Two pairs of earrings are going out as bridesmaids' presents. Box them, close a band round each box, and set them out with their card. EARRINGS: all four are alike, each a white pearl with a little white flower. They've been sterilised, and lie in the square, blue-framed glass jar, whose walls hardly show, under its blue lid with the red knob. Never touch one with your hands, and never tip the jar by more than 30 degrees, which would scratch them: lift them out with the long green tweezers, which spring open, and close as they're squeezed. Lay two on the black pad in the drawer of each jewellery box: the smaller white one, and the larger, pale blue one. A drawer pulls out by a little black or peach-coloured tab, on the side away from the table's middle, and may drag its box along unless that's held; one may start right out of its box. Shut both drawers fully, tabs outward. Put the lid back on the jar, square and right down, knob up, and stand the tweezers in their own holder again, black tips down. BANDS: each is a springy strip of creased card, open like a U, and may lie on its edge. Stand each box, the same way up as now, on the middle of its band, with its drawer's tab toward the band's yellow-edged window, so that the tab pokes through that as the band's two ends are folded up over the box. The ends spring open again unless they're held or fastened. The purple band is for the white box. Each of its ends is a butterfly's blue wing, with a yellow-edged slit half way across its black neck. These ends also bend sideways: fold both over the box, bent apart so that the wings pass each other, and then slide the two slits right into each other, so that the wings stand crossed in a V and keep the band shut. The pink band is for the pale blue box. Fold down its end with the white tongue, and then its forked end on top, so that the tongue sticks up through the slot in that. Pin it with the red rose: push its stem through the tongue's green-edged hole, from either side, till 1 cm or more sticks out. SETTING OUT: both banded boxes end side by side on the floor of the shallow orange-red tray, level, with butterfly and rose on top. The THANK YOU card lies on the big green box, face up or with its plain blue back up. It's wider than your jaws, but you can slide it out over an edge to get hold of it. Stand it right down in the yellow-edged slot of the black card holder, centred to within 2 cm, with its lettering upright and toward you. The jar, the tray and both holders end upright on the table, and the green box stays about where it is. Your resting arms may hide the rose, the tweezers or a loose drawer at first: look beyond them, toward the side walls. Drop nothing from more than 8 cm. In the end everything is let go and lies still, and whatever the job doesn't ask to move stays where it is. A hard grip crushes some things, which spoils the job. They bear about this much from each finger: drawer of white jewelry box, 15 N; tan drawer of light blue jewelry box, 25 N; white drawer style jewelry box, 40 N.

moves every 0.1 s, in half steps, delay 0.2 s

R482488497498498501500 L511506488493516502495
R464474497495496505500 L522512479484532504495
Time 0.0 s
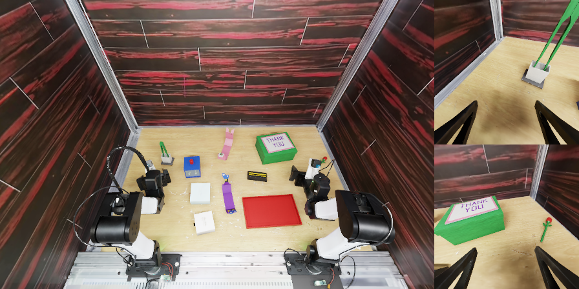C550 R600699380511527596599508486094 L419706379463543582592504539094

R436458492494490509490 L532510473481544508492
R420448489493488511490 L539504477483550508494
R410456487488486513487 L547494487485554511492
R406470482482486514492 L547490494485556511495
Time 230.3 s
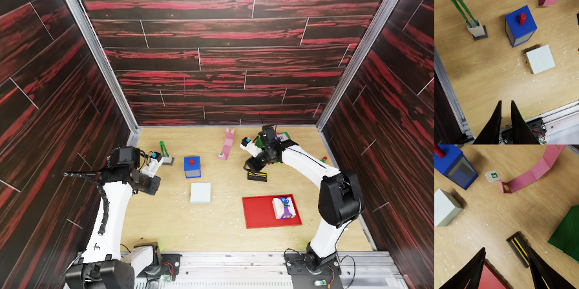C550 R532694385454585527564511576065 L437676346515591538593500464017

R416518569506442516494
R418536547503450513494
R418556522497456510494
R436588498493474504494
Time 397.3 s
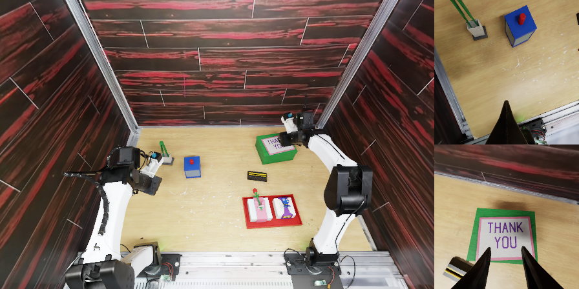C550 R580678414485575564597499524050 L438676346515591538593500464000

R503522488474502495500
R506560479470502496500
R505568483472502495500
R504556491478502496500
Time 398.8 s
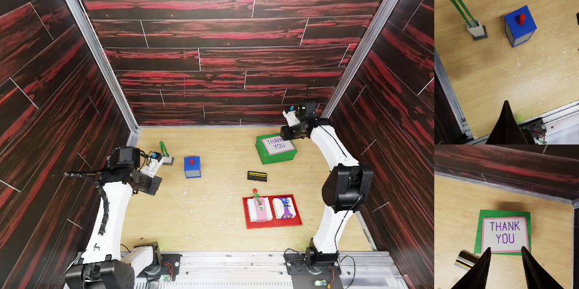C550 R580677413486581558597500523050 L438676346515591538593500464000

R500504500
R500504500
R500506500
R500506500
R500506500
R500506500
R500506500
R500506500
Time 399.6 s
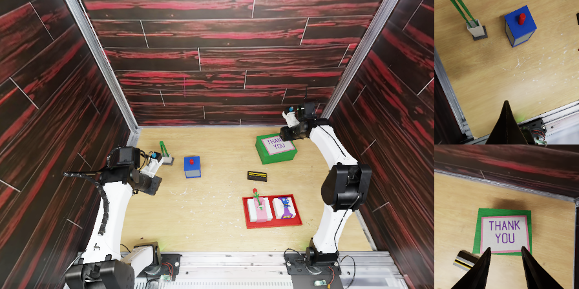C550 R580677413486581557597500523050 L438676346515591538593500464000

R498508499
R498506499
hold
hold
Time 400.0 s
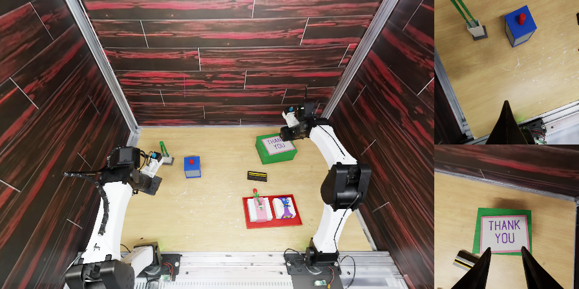C550 R581678413487582556597500523050 L438676346515591538593500464000

hold
R482520530
R466536559499500502500
R466550576
R474556574499502498500
R484552562497504497500
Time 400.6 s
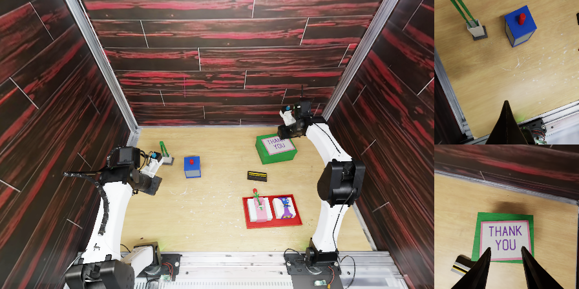C550 R576684422486582555597501524050 L438676346515591538593500464000

R485544556497502497500
R485538550500502500500
R483536547504500501500
R489548528500502500500
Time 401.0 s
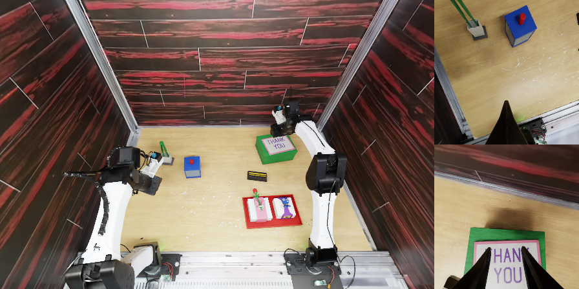C550 R574692432487583555597499524050 L438676346515591538593500464000

R494556517500502500500
R506546510
R519538507501506502500
R503512505505498503500
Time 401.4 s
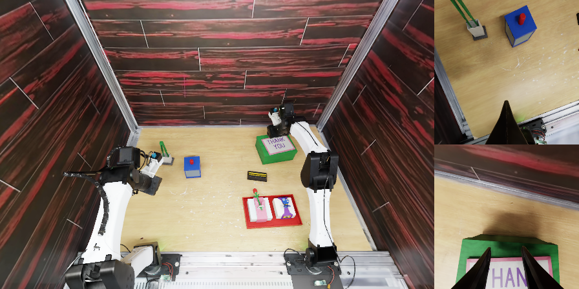C550 R573699434487583554597499524050 L438676346515591538593500464000

R482486506509492504500
R482488499508492502500
R488488497505494503500
R502490494501496502500
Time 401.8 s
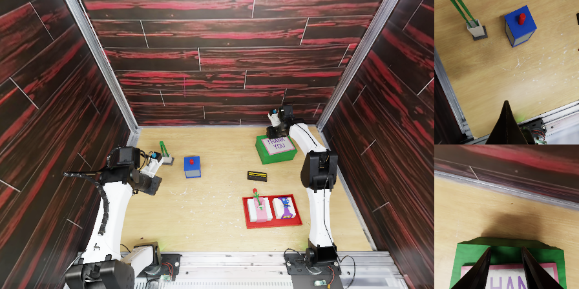C550 R572699435487582555597499524050 L438676346515591538593500464000

R513494489499500502500
R513494489
R507494489
R505494489
R505494489
R505494489
R505494489
R505494489
R505494489
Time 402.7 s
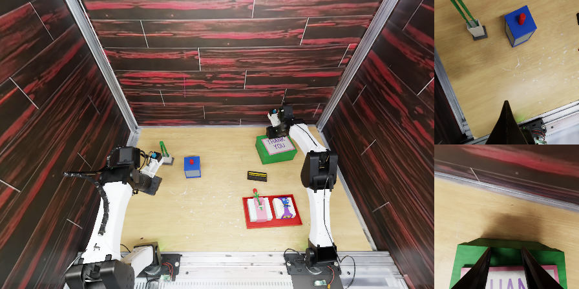C550 R572699435486581556597499525050 L438676346515591538593500464000

R504494491
R504494491
R504494491
R504494491
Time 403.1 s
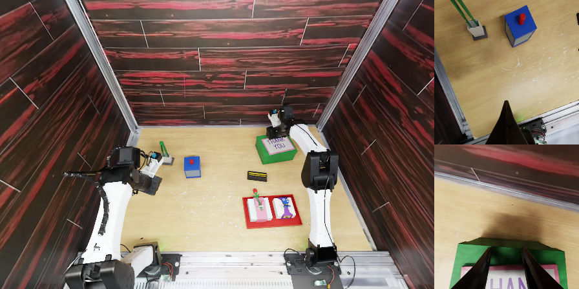C550 R572699435486581556597500525050 L438676346515591538593500464000

R504494491
R504494491
R504492491
R504494491
R504494491
R504494491
R505500489
R505508487
R505514487
R506518485
R507520481
R509520475494498498500
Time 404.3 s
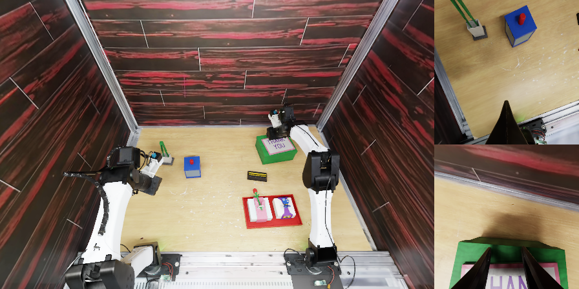C550 R572699434485580558597500525050 L438676346515591538593500464000

R510522470492500498500
R513522464490500497500
R514522462490500499500
R514522460490500499500
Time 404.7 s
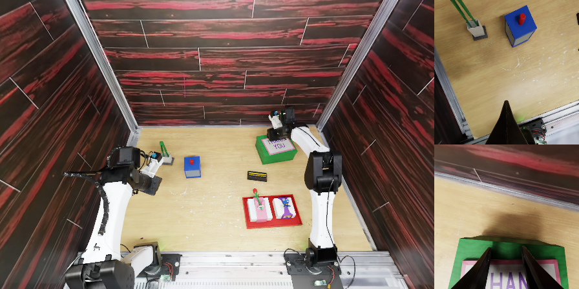C550 R573699432484579559597500526050 L438676346515591538593500464000

R514524460490500497500
R515526458488500497500
R517526459488502497500
R517526459488502497500
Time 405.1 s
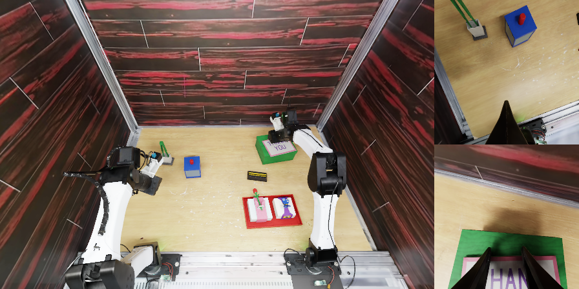C550 R574699428484579560596500526050 L438676346515591538593500464000

R517528457488502497500
R517530457488502499500
R517530457486502498500
R517530457486502498500
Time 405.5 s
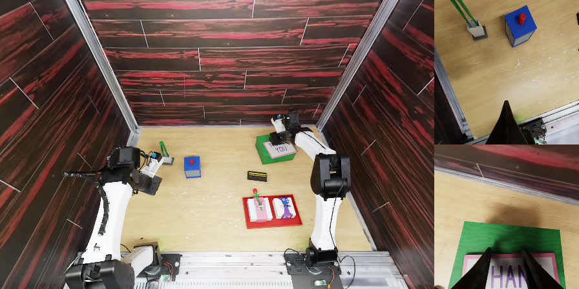C550 R574698425484578560596500526050 L438676346515591538593500464000

R516532457486502496500
R516532455486502496500
R514532462486502496500
R513532472486502496500
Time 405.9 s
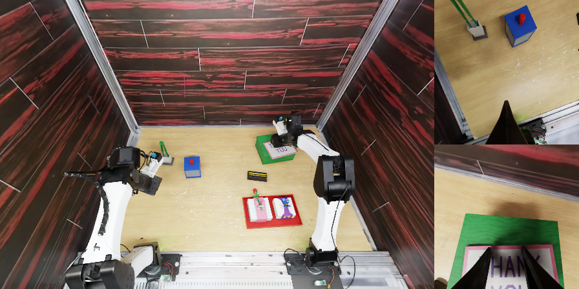C550 R575698421484578560596500526050 L438676346515591538593500464000

R512530478486502496500
R512530478486502496500
R512532478486502496500
R512532478486502496500
R512530478486502496500
R511530480486502496500
R511530480486502496500
R511530480486502496500
R512532478486502496500
R511530480486502496500
R511530480488502497500
R516520479487504495500
R518508478486506492500
R511498482488502497500
R501486488492500500500
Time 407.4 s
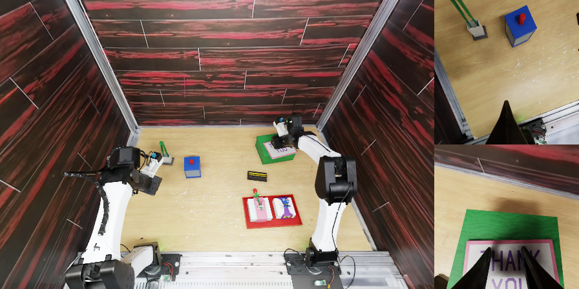C550 R576698420484579559596500526050 L438676346515591538593500464000

R504500499486502496500
R510512511479504492500
R501516527474502489500
R491524533468500488500
